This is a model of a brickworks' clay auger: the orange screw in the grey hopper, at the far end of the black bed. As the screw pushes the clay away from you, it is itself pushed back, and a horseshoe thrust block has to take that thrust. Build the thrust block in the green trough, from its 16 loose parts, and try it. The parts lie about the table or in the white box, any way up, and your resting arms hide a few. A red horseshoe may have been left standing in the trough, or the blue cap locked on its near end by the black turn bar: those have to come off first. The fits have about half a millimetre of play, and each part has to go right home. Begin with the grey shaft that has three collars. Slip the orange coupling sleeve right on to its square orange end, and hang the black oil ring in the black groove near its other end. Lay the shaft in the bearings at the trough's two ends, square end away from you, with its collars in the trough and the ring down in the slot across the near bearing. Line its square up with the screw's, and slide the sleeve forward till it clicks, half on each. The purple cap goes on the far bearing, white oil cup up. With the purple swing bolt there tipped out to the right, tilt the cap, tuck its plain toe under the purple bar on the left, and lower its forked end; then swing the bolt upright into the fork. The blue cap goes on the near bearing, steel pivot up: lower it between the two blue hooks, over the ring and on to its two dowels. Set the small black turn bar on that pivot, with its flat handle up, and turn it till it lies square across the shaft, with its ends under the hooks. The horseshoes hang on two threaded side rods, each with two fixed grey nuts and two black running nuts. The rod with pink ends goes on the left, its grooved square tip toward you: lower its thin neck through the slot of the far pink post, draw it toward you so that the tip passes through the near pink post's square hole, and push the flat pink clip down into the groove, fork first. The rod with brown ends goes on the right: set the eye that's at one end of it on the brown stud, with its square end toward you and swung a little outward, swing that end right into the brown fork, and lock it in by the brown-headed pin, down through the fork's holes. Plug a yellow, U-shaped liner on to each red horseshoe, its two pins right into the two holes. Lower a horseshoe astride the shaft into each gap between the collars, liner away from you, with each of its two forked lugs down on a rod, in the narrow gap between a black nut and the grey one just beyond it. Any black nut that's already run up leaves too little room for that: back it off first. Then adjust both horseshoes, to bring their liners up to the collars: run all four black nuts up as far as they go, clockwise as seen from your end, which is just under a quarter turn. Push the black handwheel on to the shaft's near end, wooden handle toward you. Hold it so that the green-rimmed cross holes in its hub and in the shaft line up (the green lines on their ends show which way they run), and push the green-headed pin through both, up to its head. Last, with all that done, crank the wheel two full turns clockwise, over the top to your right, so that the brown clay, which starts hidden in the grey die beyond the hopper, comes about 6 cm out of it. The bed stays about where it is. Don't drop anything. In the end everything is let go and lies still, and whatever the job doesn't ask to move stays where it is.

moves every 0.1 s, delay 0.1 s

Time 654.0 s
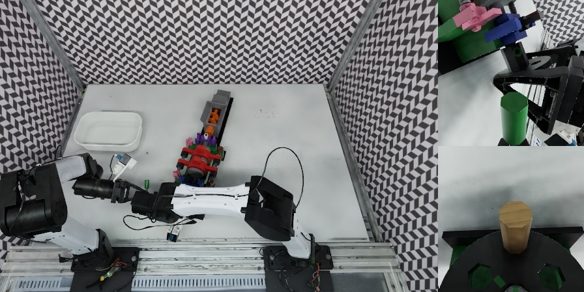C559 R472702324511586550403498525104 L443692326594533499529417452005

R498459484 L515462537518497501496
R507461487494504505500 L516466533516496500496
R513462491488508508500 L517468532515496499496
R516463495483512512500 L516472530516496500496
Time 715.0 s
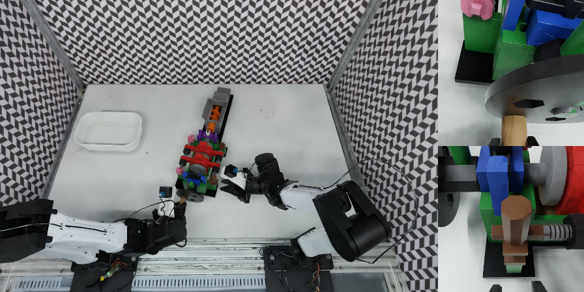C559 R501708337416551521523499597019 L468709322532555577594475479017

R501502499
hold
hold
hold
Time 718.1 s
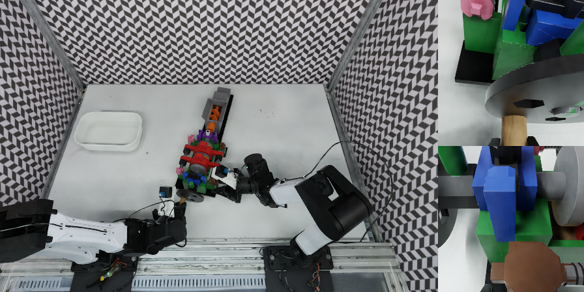C559 R493711338415549517520500598030 L468709322532555577594475479017

R496502506501503500500
R496505504500502499500
R497504503
R497502504
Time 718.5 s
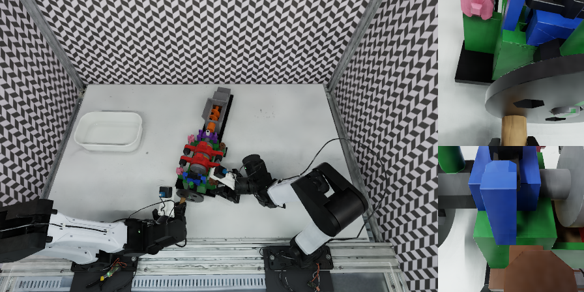C559 R492713338415550517520501598030 L468709322532555577594475479017

R498499505501503500500
R498499505501503500500
R498499505
R499500504
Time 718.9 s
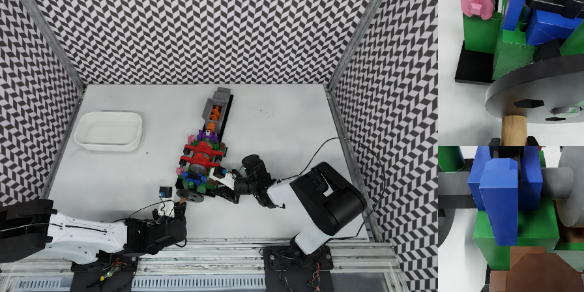C559 R492713338415550518521501598030 L468709322532555577594475479017

R499500504
R500500503
R500499502
hold
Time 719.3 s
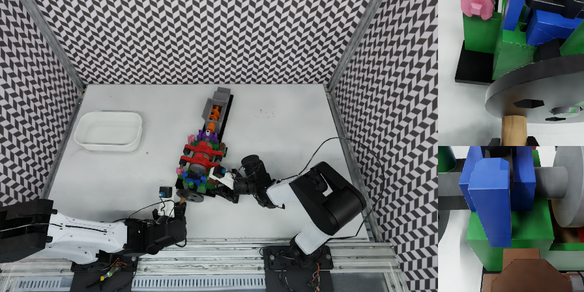C559 R492713339416550519523501597030 L468709322532555577594475479017

hold
hold
hold
R499499500501499500470
R499499500501499500470
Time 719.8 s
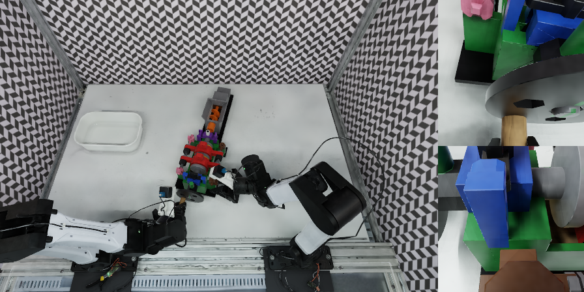C559 R492713339416550520523500597013 L468709322532555577594475479017

R499500499500499500488
R499499500500500500487
R499499500500500500487
R499499500
R499499500
R499499500
R499500500
R503506496497500498490 L498497501
R506512493495500496490 L495494502
R508517490493501494490 L494486503500501499490
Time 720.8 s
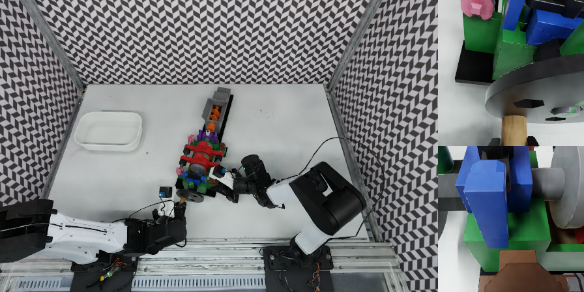C559 R492713339416550520523500597014 L468709322532555577594475479017

R510522488491501493490 L494480504
R510522489492501493490 L494474504
R510522490492502493490 L495471503
R510522490492502493490 L501466502502499499490
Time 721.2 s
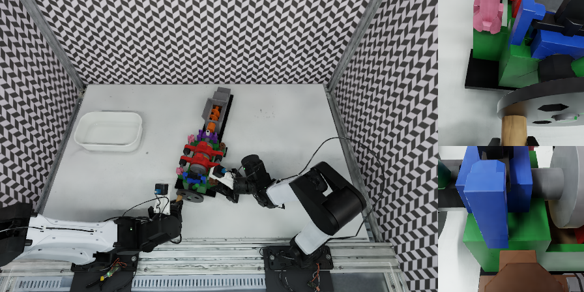C559 R492713339416550520523500597014 L465703323534555576594474478017

R510522490492502493490 L505463501503498498490
R510522489492502493490 L512469499502498500490
R510522489492501493490 L516474498502497501490
R510521489492501493490 L522479497502497500490
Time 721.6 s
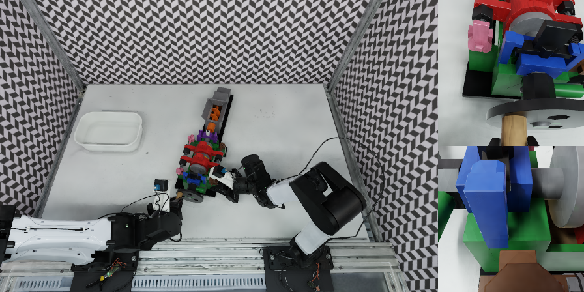C559 R492713339416550520523500597014 L469696322532556577595477477017

R510521489492501493490 L525483496502497499490
R510522490492502493490 L530488495501498496490
R510522490492502493490 L535493494501498493490
R510522490492502493490 L532501495500498493490
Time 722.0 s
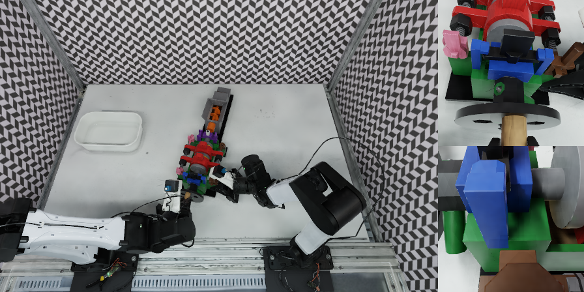C559 R492713339416550520523500597014 L477695320531555577595479477017

R510522489492502493490 L529507496500498493490
R510522489492501493490 L520515498500498495490
R510521489492501493490 L514521498501498496490
R510522489492501493490 L507524501501498497490
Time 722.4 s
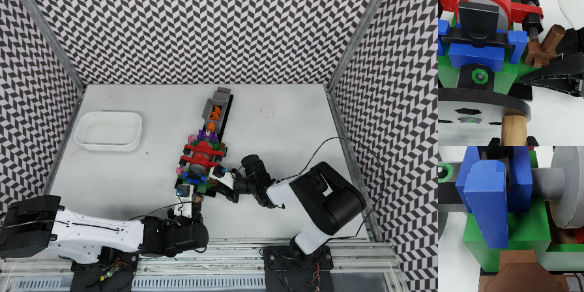C559 R492713339416550520523500597014 L482701319531556577595478478017

R510522489492502493490 L502525503501498497490
R510522490492502493490 L496524504500499497490
R510522490492502493490 L493524503499500497490
R510522489492501493490 L489517504498501496490
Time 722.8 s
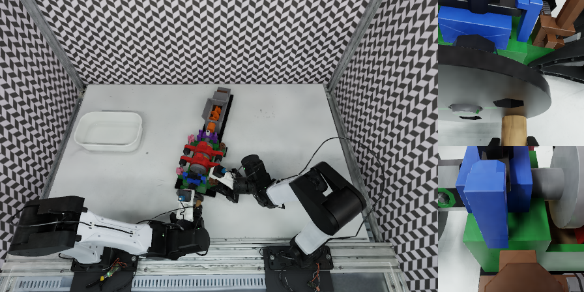C559 R492713339416550520523500597014 L481709320531554578595478478017

R510521489492501493490 L486511505498501495490
R510521489492501493490 L481506506498501495490
R510522490492502493490 L477504507499501497490
R510522490492502493490 L473498507499500500490
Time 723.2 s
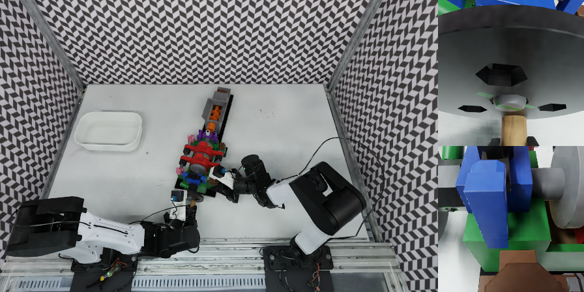C559 R492713339416550520523500597014 L474712321534554577594473478017

R510522490492502493490 L471494507499500502490
R510522489492502493490 L475485507
R510522489492501493490 L479478507501500502490
R510522489492501493490 L486472505
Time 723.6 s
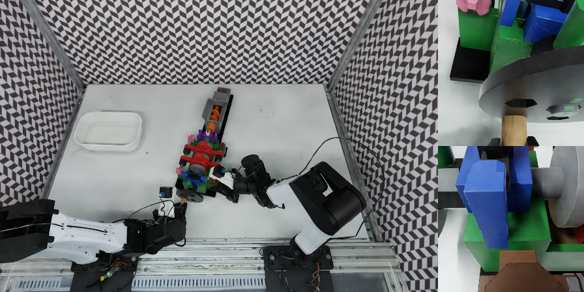C559 R492713339416550520523500597014 L467708323534555576594473478017

R510521489492501493490 L491468504
R510522490492502493490 L498466502502499500490
R510522489492502493490 L504463501502498500490
R510522490492502493490 L510470499502498501490
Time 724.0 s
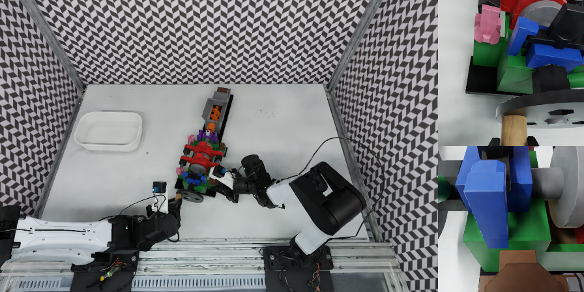C559 R492713339416550520523500597014 L466699323534555576594474477017

R510522489492502493490 L514474499502497502490
R510521489492501493490 L519479498502497501490
R510521489492501493490 L524482496502497500490
R510521489492501493490 L531485495501498495490
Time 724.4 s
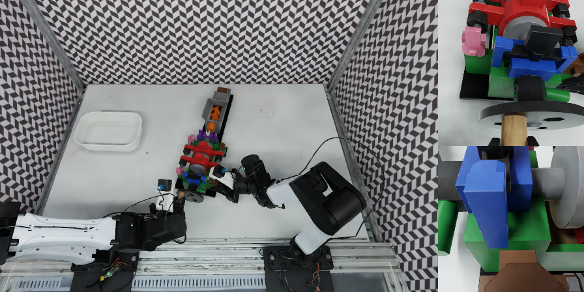C559 R492713339416550520523500597014 L470695322530556578595480478017

R510522489492502493490 L536489494500498493490
R510522490492502493490 L534499495500498492490
R510522490492502493490 L531505496500498493490
R510521489492501493490 L522513497501498495490
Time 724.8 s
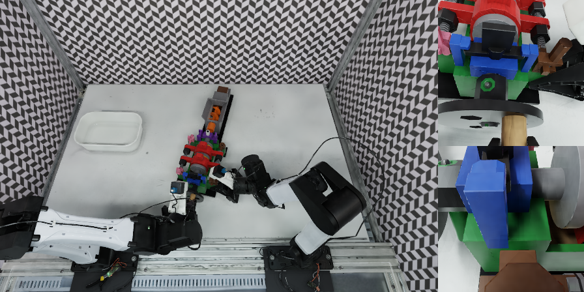C559 R492713339416550520523500597014 L480696320532555577595478477017

R510522489492501493490 L516519498501498496490
R510522489492501493490 L509522500501498496490
R510522489492502493490 L505524501501498496490
R510522489492502493490 L498524503500499496490
